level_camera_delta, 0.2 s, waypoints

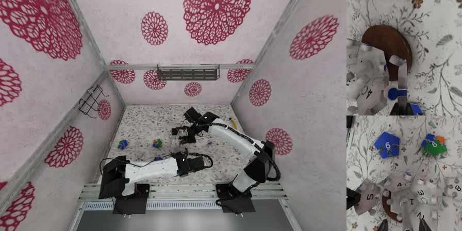R 47 601 295, -53 84 -9, -14 2 99, 34. L 40 688 198, 0 90 44, -3 44 -90, 8. Camera 799, 0 77 64, 100 0 0

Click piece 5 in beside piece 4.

R498503502501502500501 L500500500499501500492
